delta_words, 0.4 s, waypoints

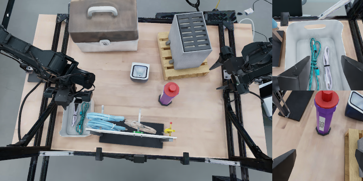R 301 686 240, -64 76 -15, -23 0 97, 77. L -278 795 145, -11 75 -65, -99 -6 10, 41. Camera 942, 0 96 27, 100 0 0

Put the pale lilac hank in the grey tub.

R right 0 tipaway 0 open 1 L left 4 up 43 away 58 tipaway 1 cw 1 open 1
